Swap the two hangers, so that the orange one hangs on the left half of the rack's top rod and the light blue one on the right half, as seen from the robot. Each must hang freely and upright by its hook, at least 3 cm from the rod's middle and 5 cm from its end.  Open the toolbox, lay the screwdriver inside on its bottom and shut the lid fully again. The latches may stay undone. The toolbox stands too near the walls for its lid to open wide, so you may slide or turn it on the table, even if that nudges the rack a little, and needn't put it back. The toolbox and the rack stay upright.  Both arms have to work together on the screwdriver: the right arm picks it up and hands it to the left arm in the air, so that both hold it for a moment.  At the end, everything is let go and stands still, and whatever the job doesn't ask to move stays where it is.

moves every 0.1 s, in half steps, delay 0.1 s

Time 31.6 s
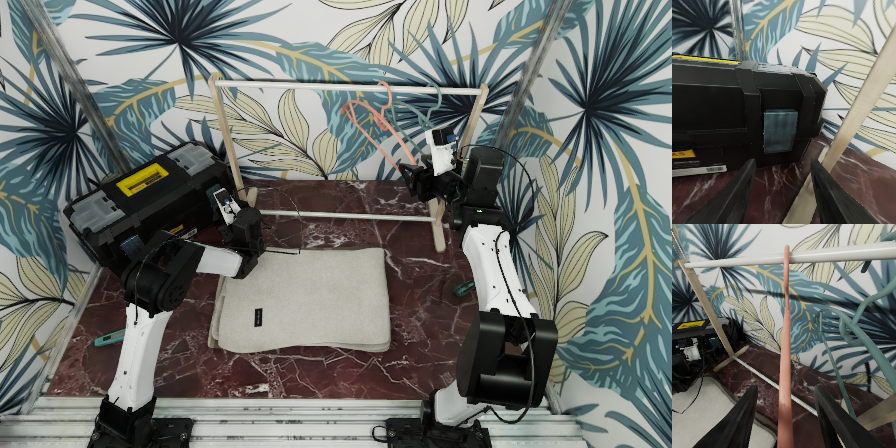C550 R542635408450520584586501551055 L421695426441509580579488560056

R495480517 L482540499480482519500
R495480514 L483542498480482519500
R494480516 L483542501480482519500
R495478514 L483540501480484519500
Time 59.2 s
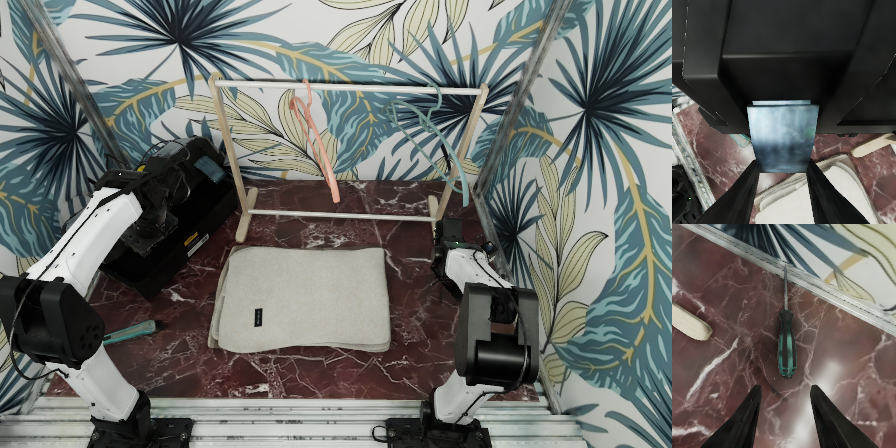C550 R581706371542587526550501413048 L393673376458589520547502588046

L495502473502492504490
L495506473501490501490
L497508473501490501490
L497508473500490500490
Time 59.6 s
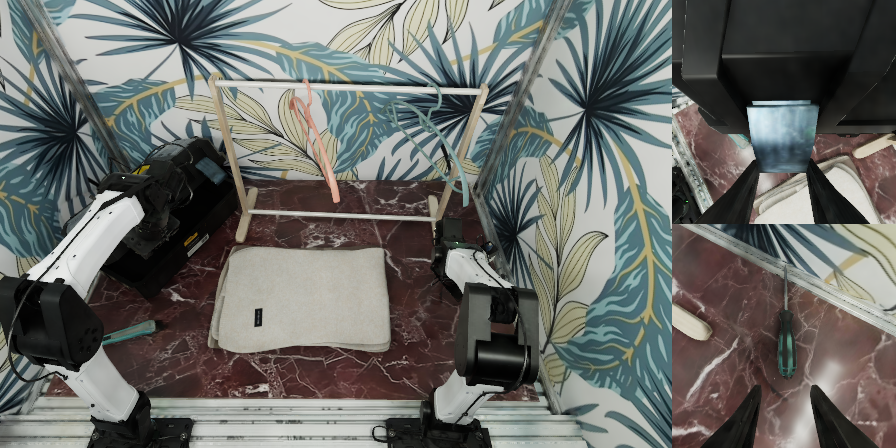C550 R581706371542587526550501413048 L393674376457588521547502588046

L495506473500490500490
L495502473500490500490
L493502475500490500490
L493500475499490499490
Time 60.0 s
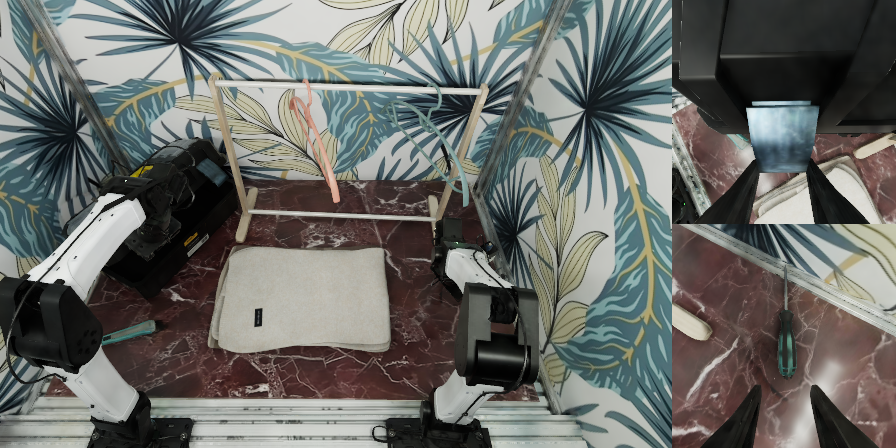C550 R581706371542587526550501413048 L393675376457588522547501588046

L493498475499490499490
L493498475499490499490
L493498475499490499490
L493496478499490499490
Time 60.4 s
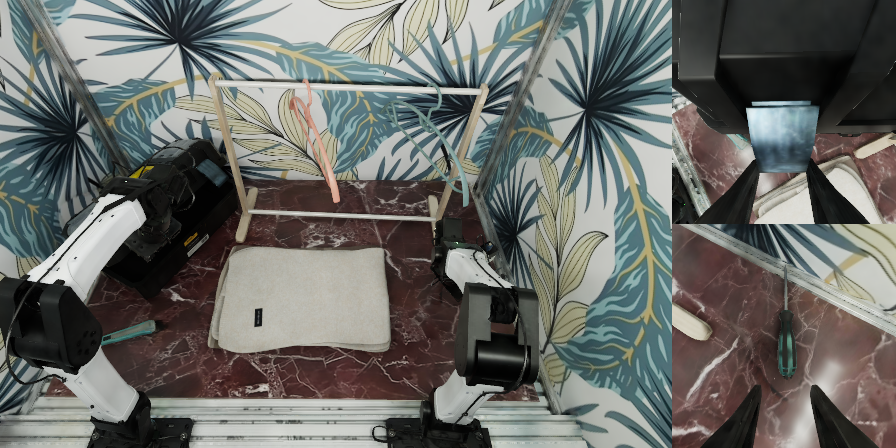C550 R581706371542587526550501413048 L394675375457588522547501588046

L492496479500490500490
L492496479500490500490
L494494480500490500514
L494490483500490500512
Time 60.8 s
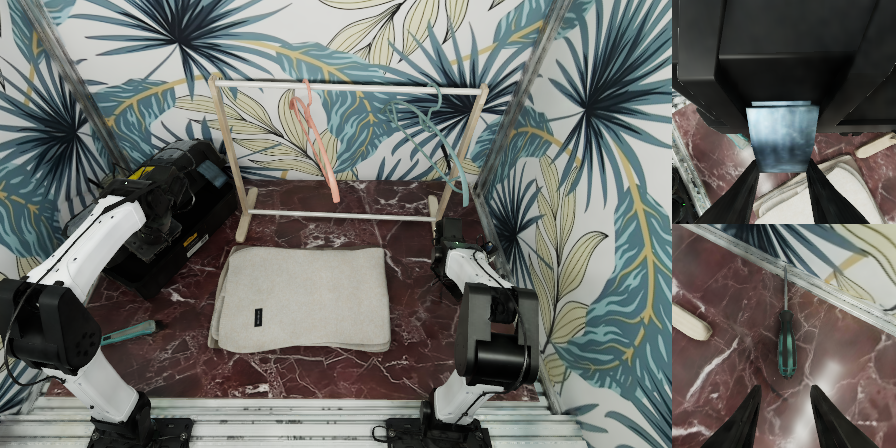C550 R581706371542587526550501413048 L394676375457588521545500589048

L499478483499494501509
L511468488496506504500
L519448485491516513500
L528430482487524523500
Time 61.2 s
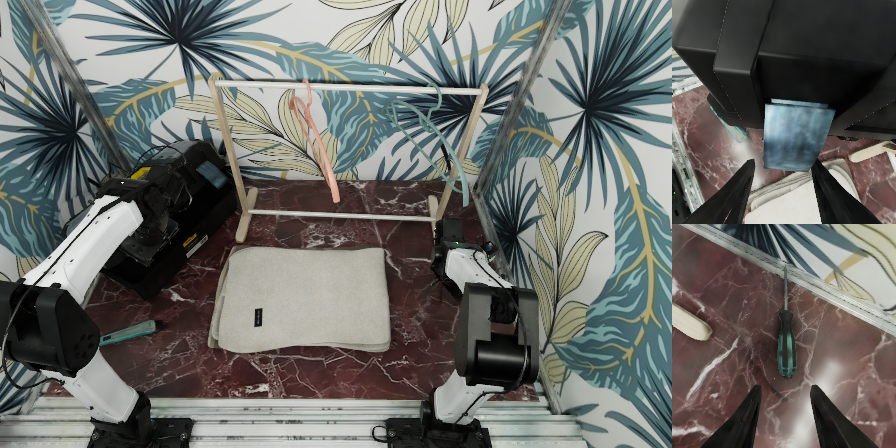C550 R581706371542587526550501413048 L394673373459589520536496593057

L522442485480534536500
L514466494475540545500
L500490500471542552500
L496496510470544554500
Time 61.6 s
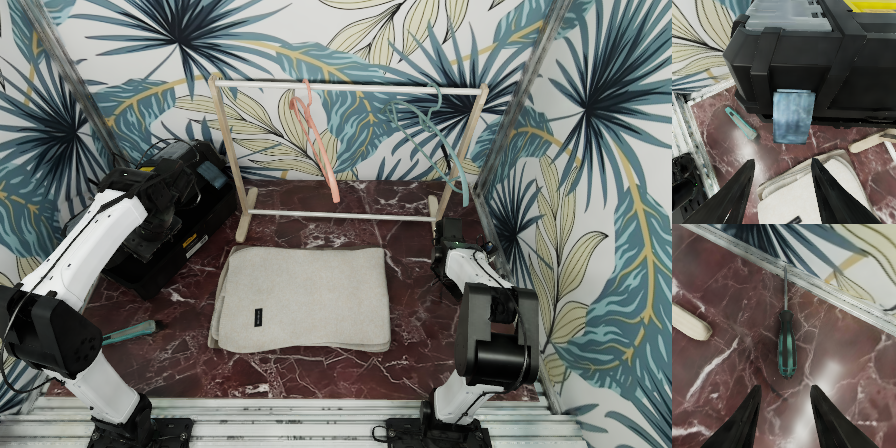C550 R581706371542587526550501413048 L397665369450584520544505589057

L498496517470548556500
L499500518468550558500
L499502518467550559500
L501502520466550558500
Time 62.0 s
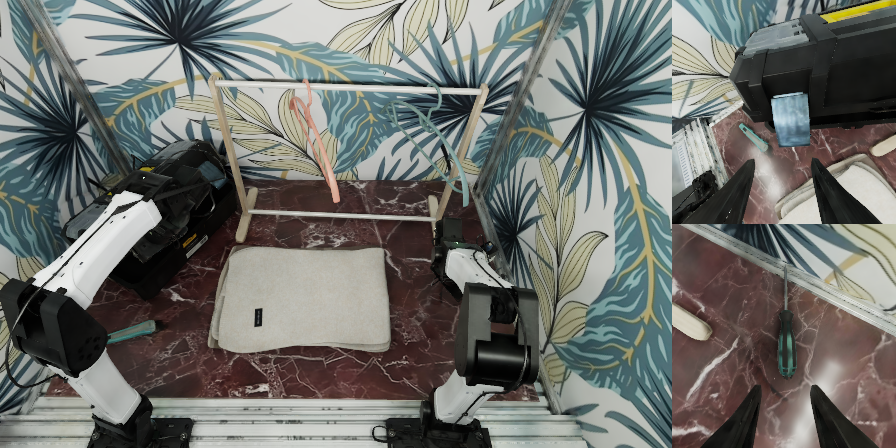C550 R581706371542587526550501413048 L397665369437574522554522581057

L502502524467548559500
L505502530467548559500
L509506535467548559500
L510506539468548558500
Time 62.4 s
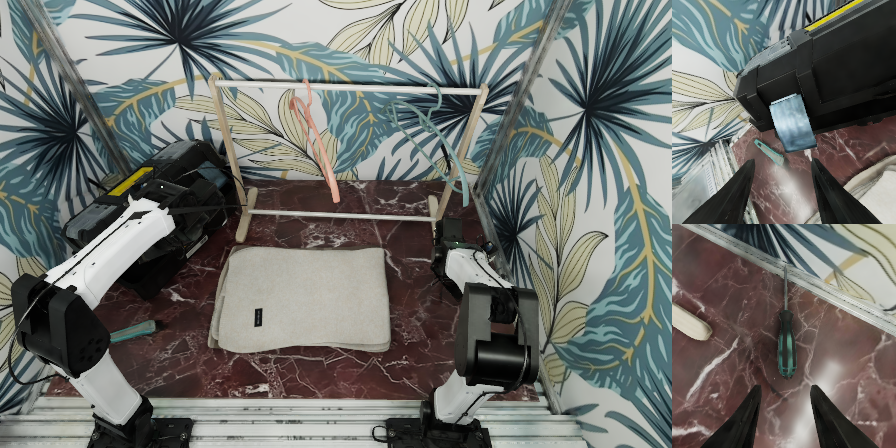C550 R581706371542587526550501413048 L396665370426562526559542569057

L512508543470548559500
L516508547470546559500
L518508552470546559500
L521508554470544559500
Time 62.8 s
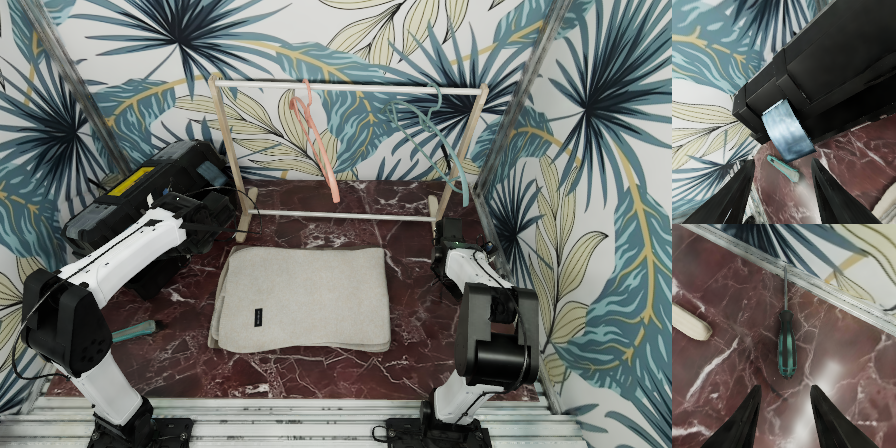C550 R581706371542587526550501413048 L396667373419549533559560555057

L522514559469544561500
L525514561470542562500
L527516565470542562500
L530516568471540561500
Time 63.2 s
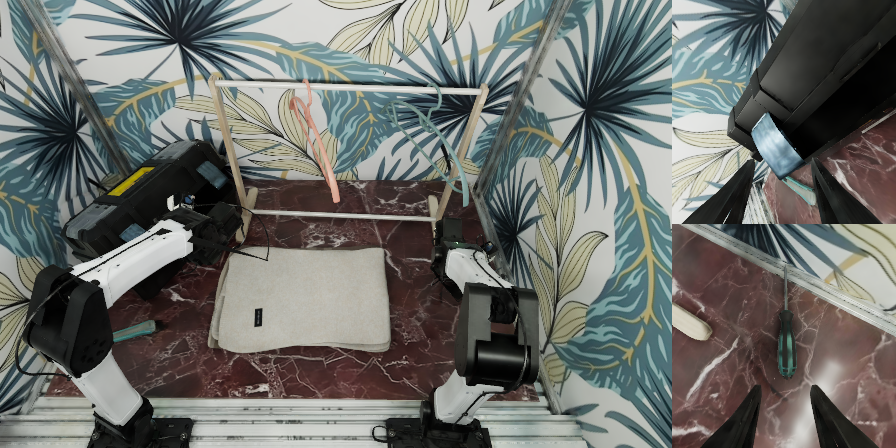C550 R581706371542587526550501413048 L396671377416535541551578537057

L533512571474540560500
L533502574480538557500
L533492577483536557500
L536490582484536556500
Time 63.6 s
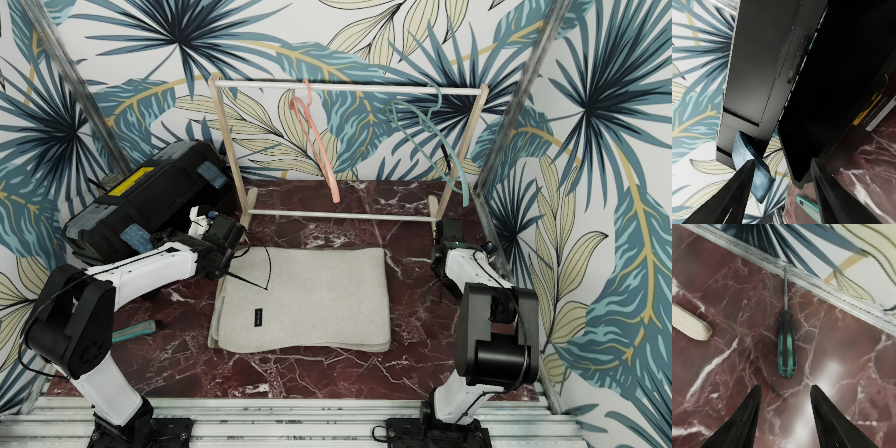C550 R581706371542587526550501413048 L398678383417523551537591518057

L537494581483536557500
L533496574483534557500
L530500568481530556500
L523500554484524547500
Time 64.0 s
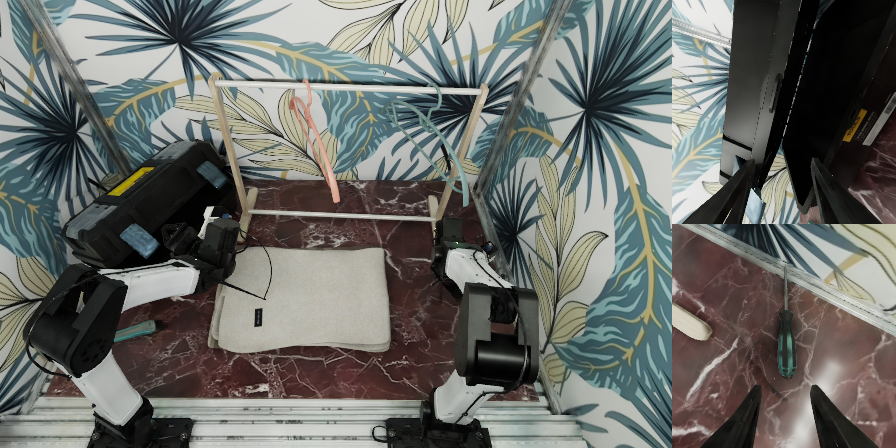C550 R581706371542587526550501413048 L401680390421514560525596510057

L522494547488524543500
L523486540492522536500
L523482534494518530500
L523484532495516526500
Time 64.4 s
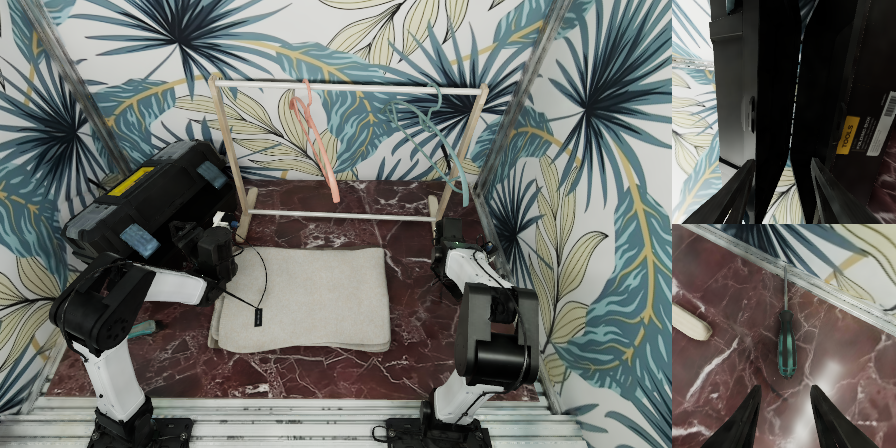C550 R581706371542587526550501413048 L401682395425507566511599503057

L520494529493516526500
L519502526491516524500
L519502520491512522500
L519500515494510516500
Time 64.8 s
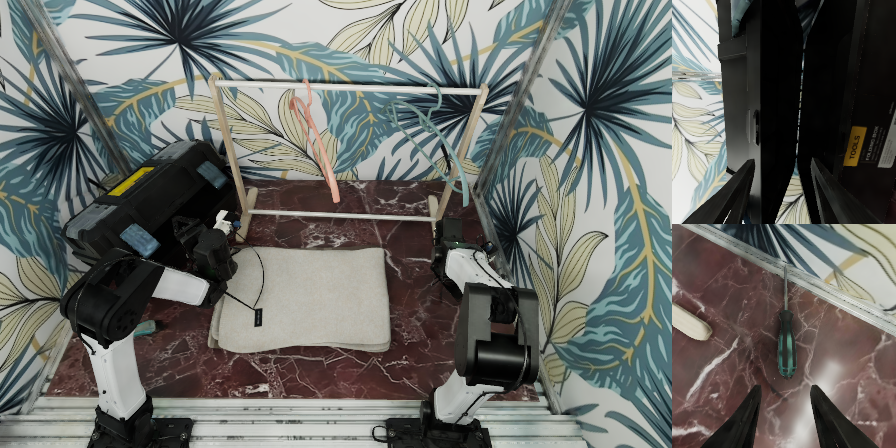C550 R581706371542587526550501413048 L402682398428503569505600501057

L517498511495508514500
L516500509495506512500
L516502509495506512500
L514504508495506512500
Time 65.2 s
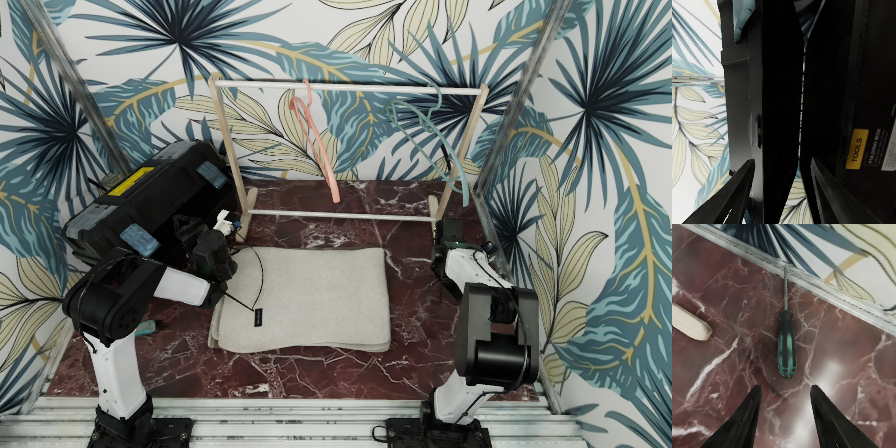C550 R581706371542587526550501413048 L402682398428502570503600501057

L514502508495506512500
L510496507496504507500
L507492504
L503492503
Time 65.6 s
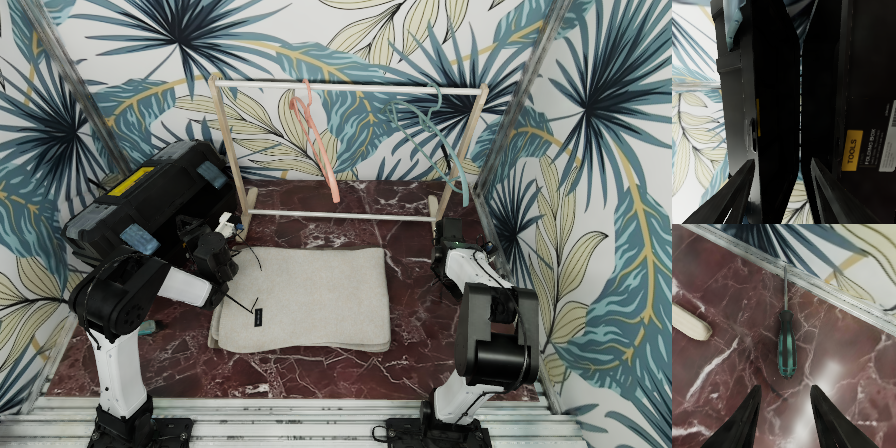C550 R581706371542587526550501413048 L403683399429501571500600498057

L503492503
L503494503
L501494501
L501494501
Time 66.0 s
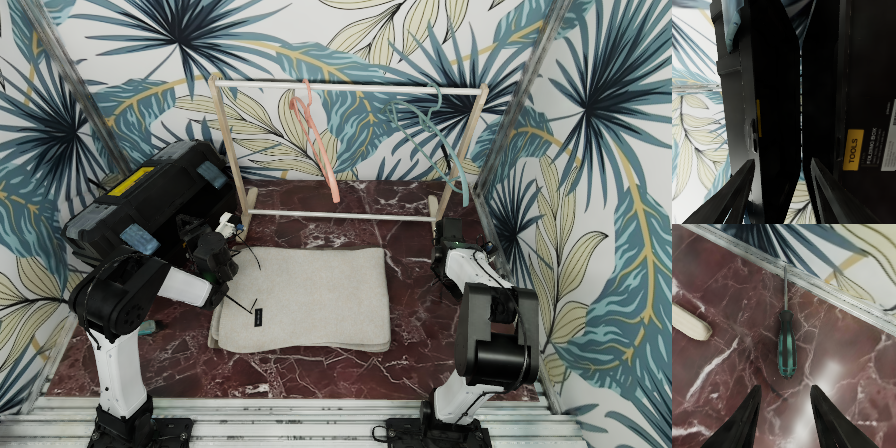C550 R581706371542587526550501413048 L403683399429501571499600497057

L501494501
L501496501
hold
hold
hold
